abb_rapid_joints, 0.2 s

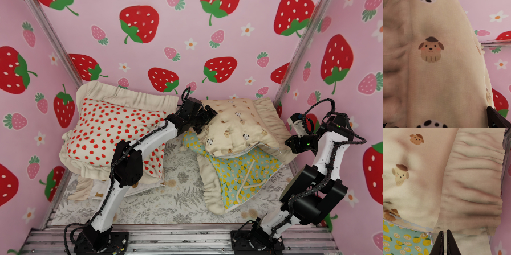R joints -40 93 86 -65 -34 -52, 328 -461 214, 55 26 -79, 32 -94 -9, 5. L joints -40 139 127 -22 9 -72, 496 -142 177, 53 -65 -54, 17 -55 82, 94. Camera -123 -48 876, 63 0 -78, -1 -100 0
T_ROB_R: MoveAbsJ [-39.7,93.2,86.2,-65.4,-33.5,-52.3], vmax, fine, tool0;
T_ROB_R: g_MoveTo 5.4;
T_ROB_L: MoveAbsJ [-39.8,138.7,126.6,-21.7,9.4,-71.6], vmax, fine, tool0;
T_ROB_L: g_MoveTo 93.5;

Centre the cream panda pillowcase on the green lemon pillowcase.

T_ROB_R: MoveAbsJ [-37.9,99.2,93.3,-68.7,-40.2,-37.9], vmax, fine, tool0;
T_ROB_R: g_MoveTo 0.0;
T_ROB_L: g_MoveTo 93.7;
